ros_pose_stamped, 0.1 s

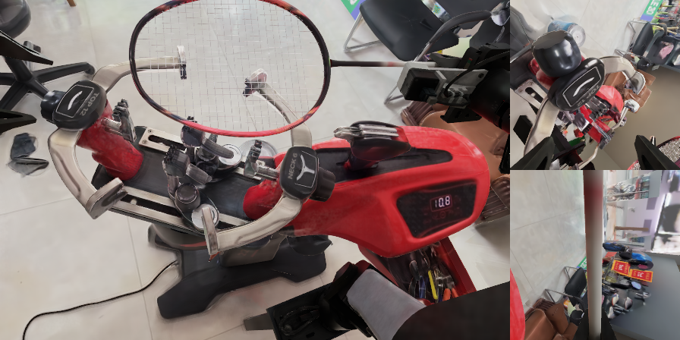R 271 -436 1202, 93 -10 -36, 36 -7 93, 7. L 390 118 1135, 25 -68 -69, 46 -54 70, 80. Camera 47 -6 1479, 39 -30 -87, -34 -92 17
right_pose: {position: {x: 0.2707, y: -0.4365, z: 1.2020}, orientation: {x: 0.622, y: 0.542, z: 0.383, w: 0.415}}
right_gripper: {position: 0.0067}
left_pose: {position: {x: 0.3905, y: 0.1176, z: 1.1349}, orientation: {x: 0.877, y: 0.273, z: 0.017, w: 0.395}}
left_gripper: {position: 0.0795}

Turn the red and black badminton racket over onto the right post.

right_pose: {position: {x: 0.2975, y: -0.4489, z: 1.2392}, orientation: {x: 0.555, y: 0.562, z: 0.428, w: 0.439}}
right_gripper: {position: 0.0000}
left_pose: {position: {x: 0.3873, y: 0.1060, z: 1.1759}, orientation: {x: 0.854, y: 0.189, z: 0.096, w: 0.475}}
left_gripper: {position: 0.0751}
